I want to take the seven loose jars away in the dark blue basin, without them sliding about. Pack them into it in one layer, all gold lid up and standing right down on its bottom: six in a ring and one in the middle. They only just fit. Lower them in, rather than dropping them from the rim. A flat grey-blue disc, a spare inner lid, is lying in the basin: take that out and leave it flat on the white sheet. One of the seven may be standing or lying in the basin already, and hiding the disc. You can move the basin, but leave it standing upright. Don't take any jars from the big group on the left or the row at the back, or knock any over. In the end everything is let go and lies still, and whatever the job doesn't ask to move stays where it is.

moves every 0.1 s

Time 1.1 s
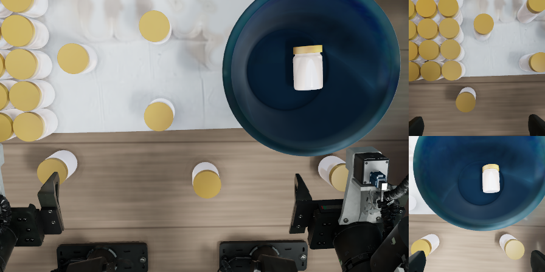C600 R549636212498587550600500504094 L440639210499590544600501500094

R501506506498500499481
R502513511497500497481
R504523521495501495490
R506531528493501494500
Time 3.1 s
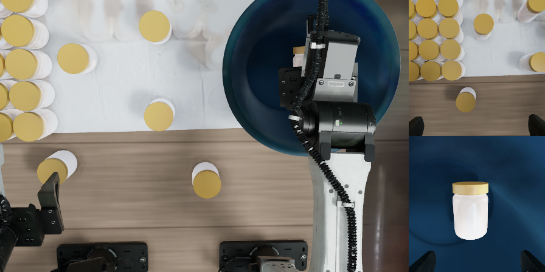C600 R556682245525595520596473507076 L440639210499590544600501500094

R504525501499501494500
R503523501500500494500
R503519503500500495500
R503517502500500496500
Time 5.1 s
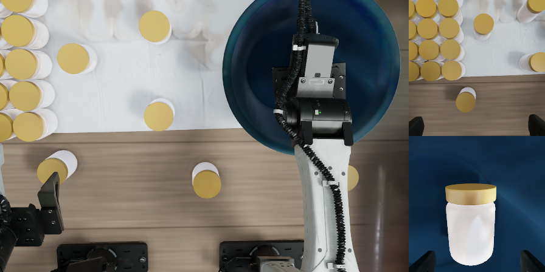C600 R557693245532593520594466507076 L440639210499590544600501500094

hold
hold
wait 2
R503507500
R506514501
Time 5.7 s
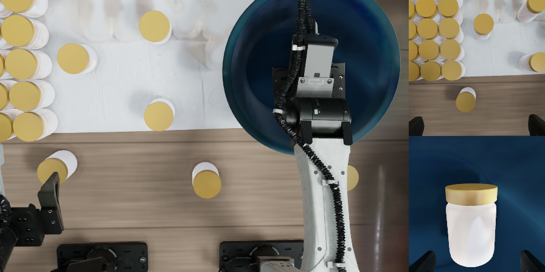C600 R558695245532593520594466507076 L440639210499590544600501500094

R507520501
R507520503
R507516505
R508512506
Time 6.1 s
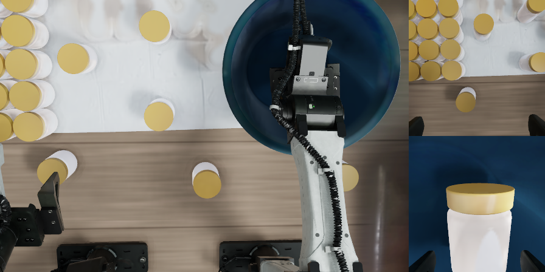C600 R558701245532593519594466507076 L440639210499590544600501500094

R507506505
R506505503
R505506503
R506507502
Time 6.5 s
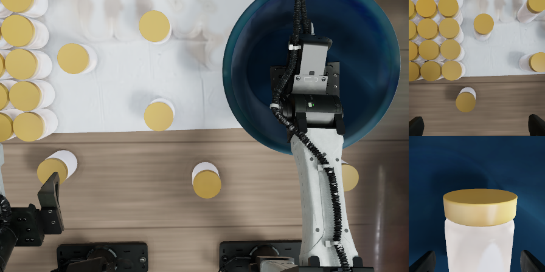C600 R558703245532592520594466506076 L440639210499590544600501500094

R506509502
R506509501
R506506502
R505503501
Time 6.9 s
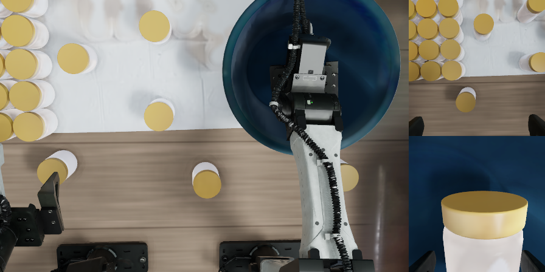C600 R559706246532592520594466506076 L440639210499590544600501500094

R505501501
R504500501
R504500500
R504500500
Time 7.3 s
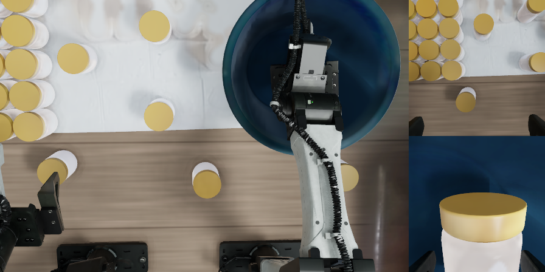C600 R559706246533592520594466506076 L440639210499590544600501500094

R504500500
hold
hold
hold
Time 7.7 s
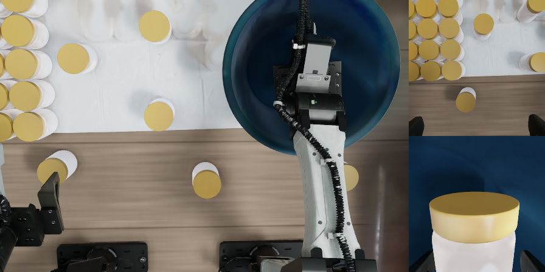C600 R561706246533592520594465507076 L440639210499590544600501500094

R498500501
R498500501
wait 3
R499500501500500500467 L502500501500501499481
R499499501500500500467 L504499502501502499481
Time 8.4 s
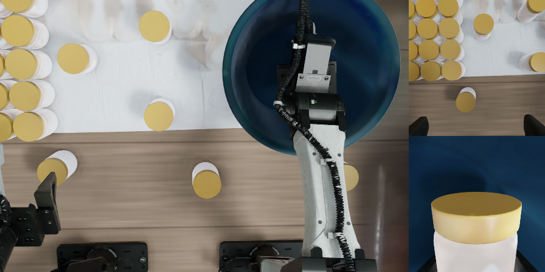C600 R560706246532593520594466507057 L440639210499590544600501500081

R499499500500500500483 L506499503501503498489
R499499501500500500489 L507499503501504498500
R499490501500500500489 L510498505502505497500
R499482501500499501489 L512497506502507496500
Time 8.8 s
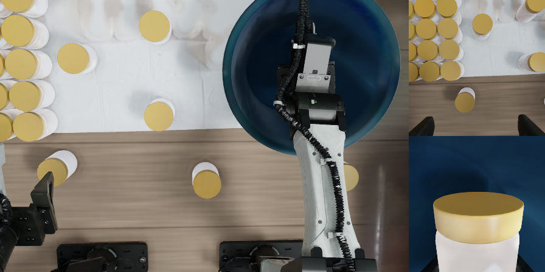C600 R560706246532593520594466507055 L441639210500590544600500499075

R495470502502495504490 L515496508503509495500
R491458504504491506490 L517496509504510494500
R487449504506486509490 L520493511505511493500
R485439505509482511490 L522492512506512492500
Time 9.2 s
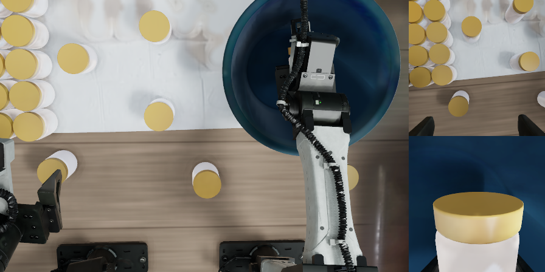C600 R557702246524595521595473516055 L444640212507589544600495492075

R484434505513480513490 L525491513506514491500
R482435505514478513490 L526490514507515491500
R479440502513477514490 L528488515508516490500
R476443501513477514490 L528486516509516490500
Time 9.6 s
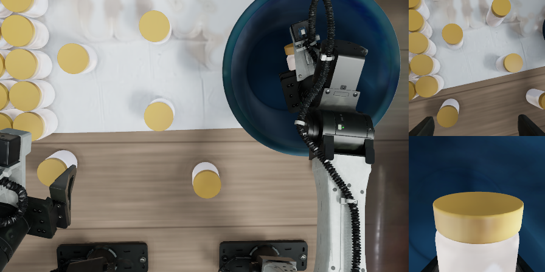C600 R553689247507594532593483531055 L450640215519588544597488481075

R475444499514476514490 L529485516509516490500
R474443497516476514490 L530484516510516490500
R473442496517476514490 L531482516510517489500
R472441496518476514490 L531481516511517488500
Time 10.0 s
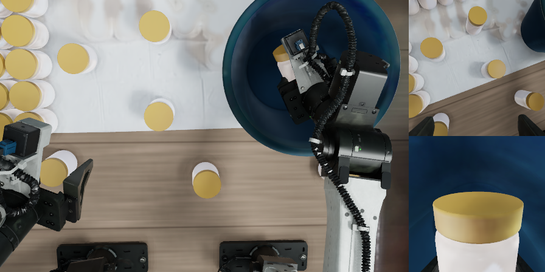C600 R547680246487591539587492548055 L457640219532584544593480469075

R471442495519476514490 L532481516511518488500
R470442493519476514490 L533481516511518488500
R469441492520476514490 L535480516511519487500
R469441490520476515490 L535479516511519487500
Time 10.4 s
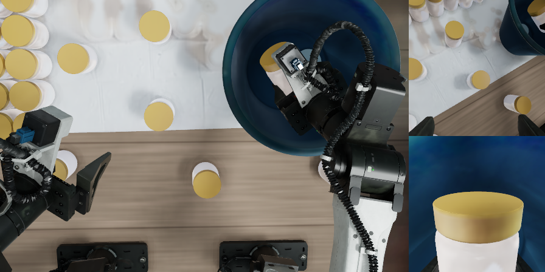C600 R541671245467584544576496564055 L464639223547578542585473455075

R469440490520476515490 L535479516511520486500
R469439489520476515490 L536478516512520486500
R468439487521476515490 L536478515512520486500
R467439485521476515490 L537478514512521485500
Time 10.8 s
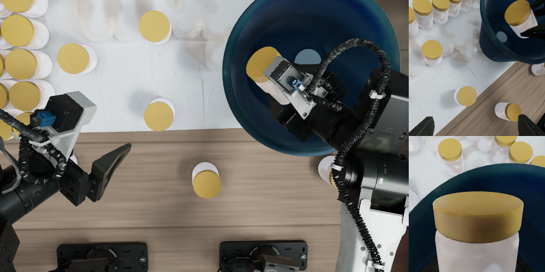C600 R534662244449573545563496578055 L473638228561570537574467441075

R469441484520477515490 L538477514512521485500
R472443484519479514490 L538477514512521484500
R476449485516482513490 L539477514512522483500
R479455485514485511490 L538476513512522483500
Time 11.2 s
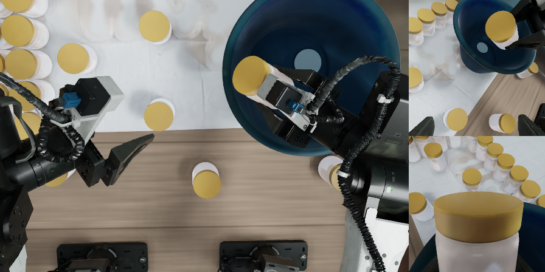C600 R528653242434562543549492587055 L482636233575559529558463427075

R484463487511489509490 L539476513512522483500
R489470489508493507490 L540477512512522482500
R492474490507495506490 L541478511511523482500
R493475492506496505490 L539479509511522482500
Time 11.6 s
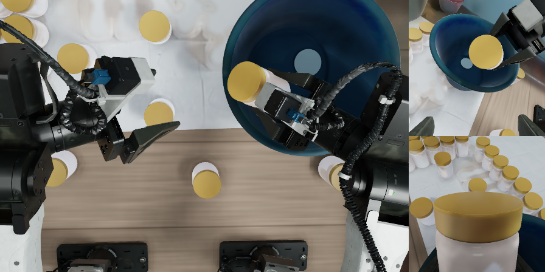C600 R526651241430559541545491589055 L493634239586547518538463415075

R494475492506497505490 L530480505508517485500
R494476492506497504490 L525483499506514487500
R495479493505498504490 L522483498505513488500
R496482494504498502490 L522484497504512489500
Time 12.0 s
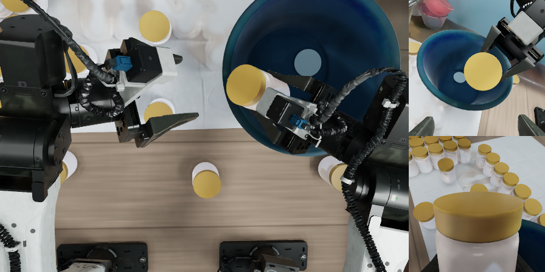C600 R525648240428555542543489589055 L500632243592539510524467409075

R497487496503499501490 L520488497503511490500
R499494498 L517491495501509491500
L514490494500507492500
R500504500 L514490495500507492500
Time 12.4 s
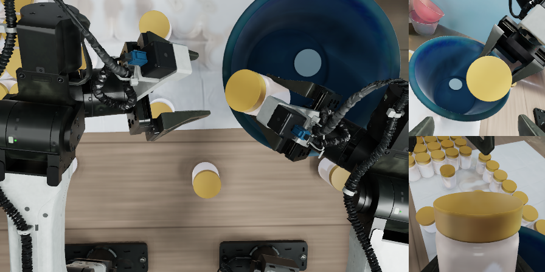C600 R524644239427553543543487589055 L504633243593535505518467407075

R500504500 L514490496501507492500
R501504500 L514491497501506493500
R500504500 L511491497501505493500
R500504500 L508490497501505494500
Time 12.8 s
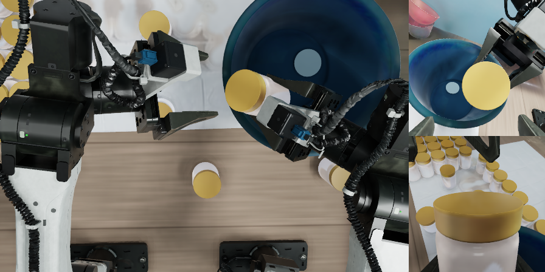C600 R524644239427553543543487589055 L507633243594533503514467407075

R500504500 L506491497500504494500
R501504500 L505491497500504495500
R501504500 L505492495499503495500
R500504500 L505491495499503495500
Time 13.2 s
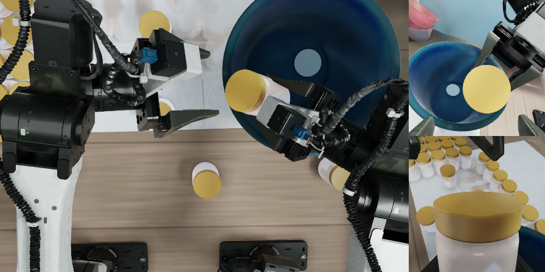C600 R524644239427554542543487590055 L508632243595532502513468406075

R501503501 L504493495499503496500
R501502501 L503495497499502497500
L501497498
hold
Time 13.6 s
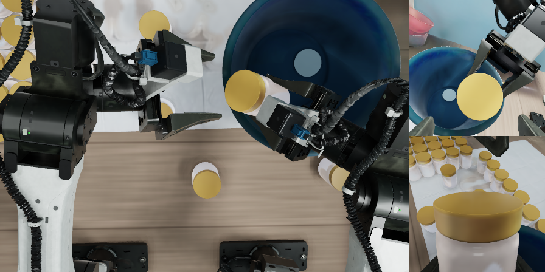C600 R524645239427554542543488590055 L508630243596528500510468406075

hold
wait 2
L505504499
L511506498
L516509497
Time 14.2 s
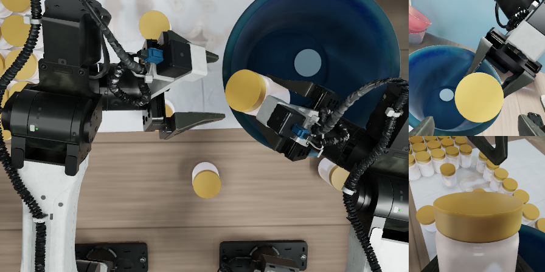C600 R525645239427554542543488589055 L511633242596528497508464407075

L516505497
L512496497505498500500
L507489498508497500500
L505488499508497501500
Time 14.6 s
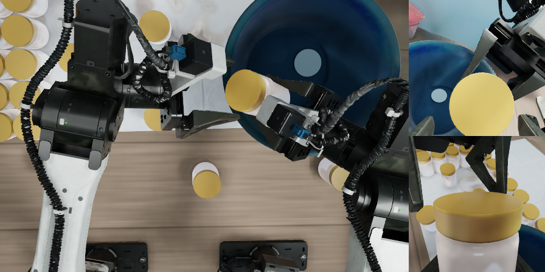C600 R525645239427554542543488589055 L516637241596528495507460408075

L505491499507497501500
L505494499506497501500
L505496498506497502500
L503493499507497502500
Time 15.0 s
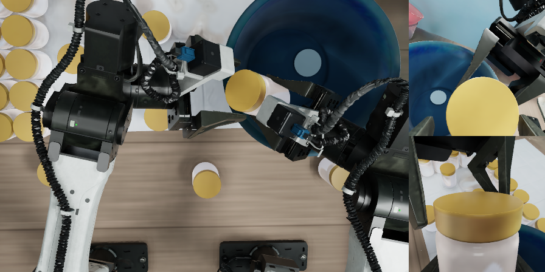C600 R525645239427554542543488589055 L518639241596528495506461408075

L500490500507496501500
L498489499507496501500
L497489499506496501500
L497489500506497501500
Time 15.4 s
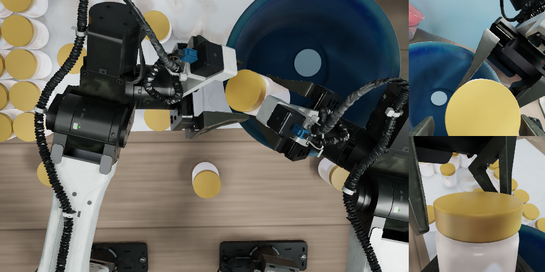C600 R525645239427554542543488589055 L518639241596528496507461408075

L497490499506497501500
L498491499505498501500
L498494500504498501500
L499498502
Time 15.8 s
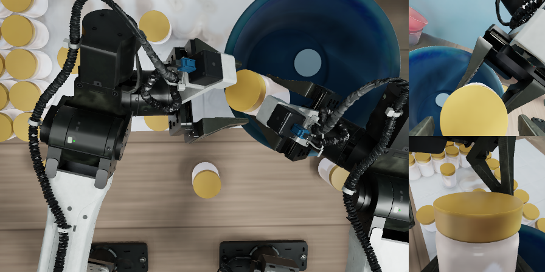C600 R525645239427554542543488589055 L518635240596528499509467406075

L500502502
L500503501
L500502500
hold
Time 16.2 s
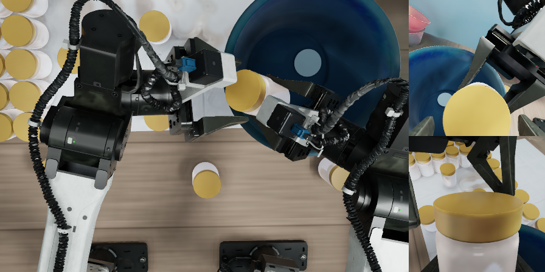C600 R525645239427554542543488589055 L518636241596529500510467406075

hold
hold
L500501500499500500468
L500501500499500500468
L500501500499500500483
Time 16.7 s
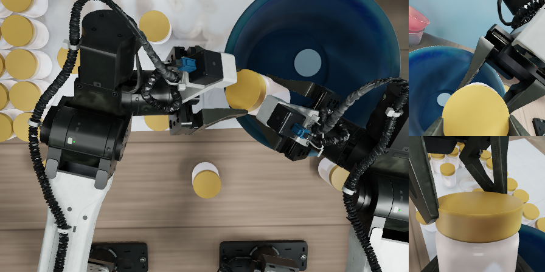C600 R525645239427554542543488589055 L518636241596529500510467406054

L500501500499500500489
L500501500499500500490
L500501500500500500490
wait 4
R500499500500500501521
R499499500500500501521
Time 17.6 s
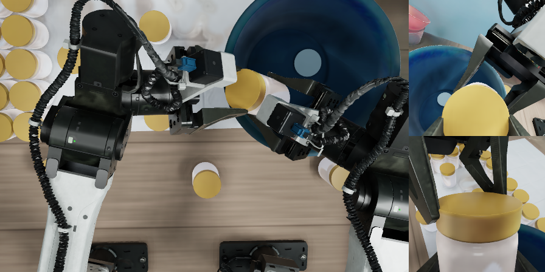C600 R525645239427554542543488589067 L518636241596529500510466406054

R499499500500500500515
L500497499
L500496499
L500496499
R506496495 L493490502
R513492492 L486484504
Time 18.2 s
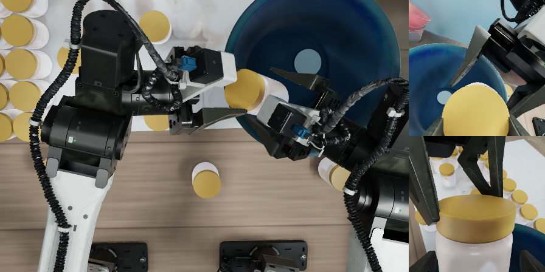C600 R526644239428554543543486589075 L517636241595530500511466406054

R524488486499499498500 L478474505501500499490
R530489481496498497500 L471473507
R527504484493495493500 L465483498496497503490
R520520487490493489500 L462493488494495507490
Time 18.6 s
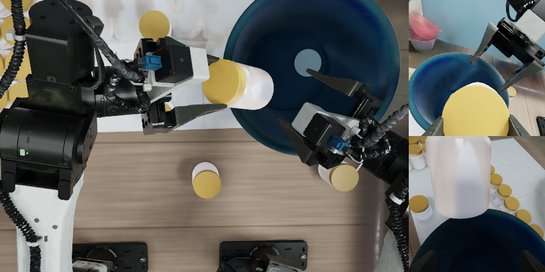C600 R536638239431556546543480588075 L508625243595531506515472405054

R513528489488492488500 L467501481493494508490
R513536492487492484500 L466504476495492511490
R513537494488491480500 L465501470498490514490
R511533494489493482500 L471498470500492512490
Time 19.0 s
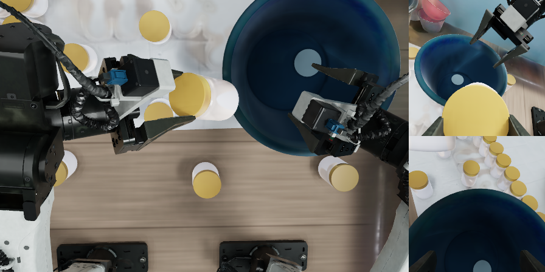C600 R541646240437568538535480592075 L498626238590541512527468409054

R512535495489493481500 L471500468501491513490
R513538496488492479500 L471508468500490514490
R511533496489493482500 L475512475499491512490
R513536497489493481500 L473512475500490513490
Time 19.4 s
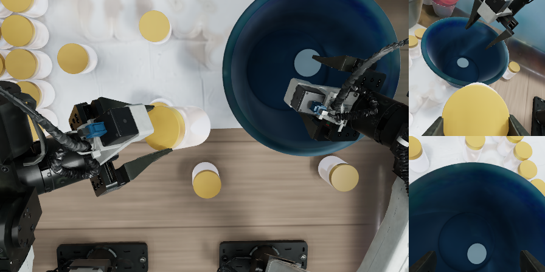C600 R544654243448579531526480594075 L490627228584551521538473412054

R515538497488493479500 L472512474500489514490
R513531496490494482500 L476512479500490512490
R515535498489493480500 L474510477501490513490
R517538499489492478500 L472511475500489514490
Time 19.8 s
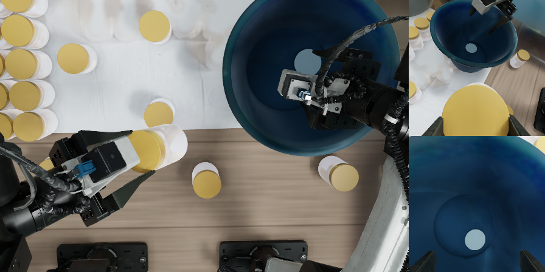C600 R548662245460588524518481597075 L483629220575560529549479416054

R515531499490493481500 L476512481499490511490
R516535500490493479500 L475512477499489512490
R519537502490492476500 L473514474498488514490
R516530500492494480500 L477513480497490511490
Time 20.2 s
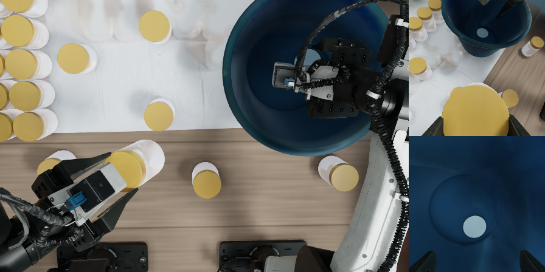C600 R551671247475595516509486599075 L476631213564567537560487421054

R518535503492493479500 L475512477498489512490
R522538504492492476500 L472515475497488513490
R523547503491491473500 L470518472496487514490
R522554501489491473500 L471514473497488514490
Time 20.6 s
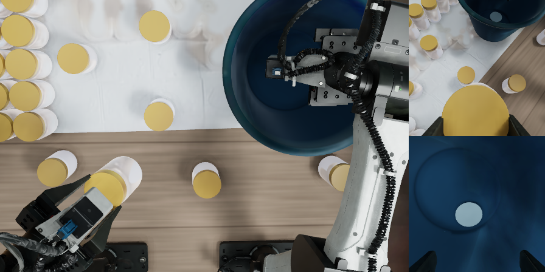C600 R555680250492599512500488599075 L469634205552574544569494428054

R519547498490493477500 L478512480497491511490
R518540498492494480500 L482512485497493509490
R517534496494495482500 L484512489497494507490
R514532495494495484500 L486510490497495506490
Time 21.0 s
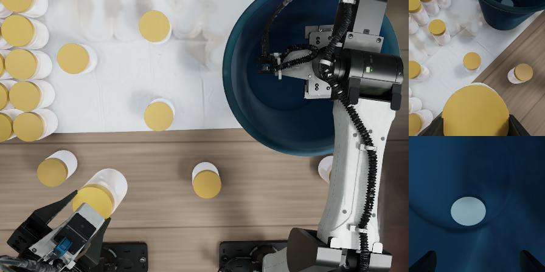C600 R558690252506599508495492600075 L465635200544577546574499433054

R512530494494495486500 L487508491498495506490
R510525494494496488500 L490507493498497505490
R509523493494497490500 L491507494498497505490
R508522491493497491500 L491506495498498504490
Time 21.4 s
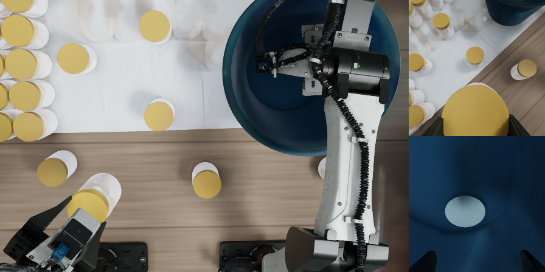C600 R560694253513599509492492599075 L463636198540578548576501435054

R507522490493497492500 L492506495498498504490
R506523489492497492500 L492506495498498504490
R506523488492497492500 L493506494498498505490
R505522488492497492500 L492506495498498504490
